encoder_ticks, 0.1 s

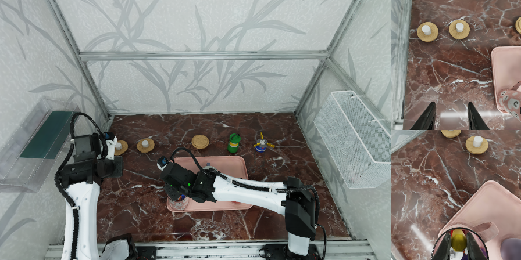R joints 69 109 90 -31 17 18, 228 148 163, 48 45 -75, 70 -72 1, 18. L joints 16 60 68 -62 8 11, 260 345 241, 57 0 -82, 0 -100 0, 40. Camera -116 57 889, 64 -1 -77, -1 -100 0
2832,3292,3072,1691,2238,2253,18,2225,2735,2817,1339,2135,2169,40

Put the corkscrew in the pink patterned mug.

2831,3296,3034,1733,2240,2253,0,2225,2735,2817,1339,2135,2169,40
